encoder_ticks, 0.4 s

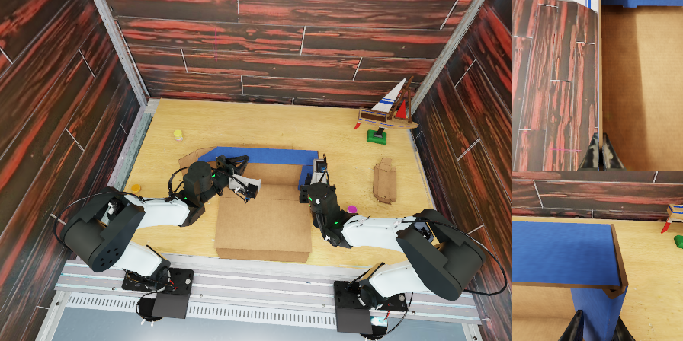R joints 43 81 23 35 37 14, 325 -139 128, 94 6 -32, 7 -100 2, 24. L joints -32 82 24 52 7 86, 333 77 191, 78 -62 -10, -13 0 -99, 2. Camera -159 16 883, 55 3 -84, 7 -100 1
2535,2974,2307,2450,2470,2205,24,1689,2976,2320,2642,2129,3028,2

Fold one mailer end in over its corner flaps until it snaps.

2517,2984,2318,2455,2499,2210,16,1686,2981,2315,2581,2143,3028,0
